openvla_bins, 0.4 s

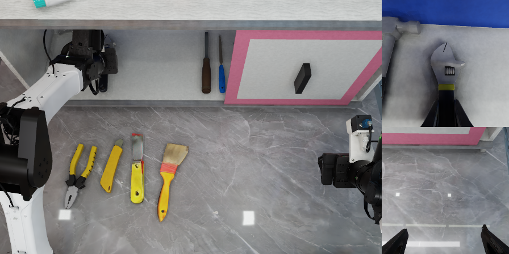R 342 77 796, 1 -18 98, 100 0 -1, 92. L -241 -190 976, 0 -29 96, 100 -5 -1, 20. Camera 879, -1 -42 -91

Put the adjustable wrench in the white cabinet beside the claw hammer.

128 128 128 128 128 128 248 128 128 129 128 128 128 3
